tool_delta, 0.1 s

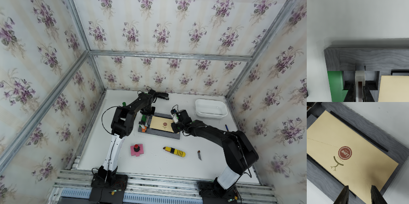R 159 812 477, -24 82 52, 90 -1 43, 30. L -28 850 592, 3 99 15, 98 0 -19, 12. Camera 889, 1 76 65, 100 -1 0

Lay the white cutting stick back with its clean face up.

R500500500500500500499 L503501490499503499496
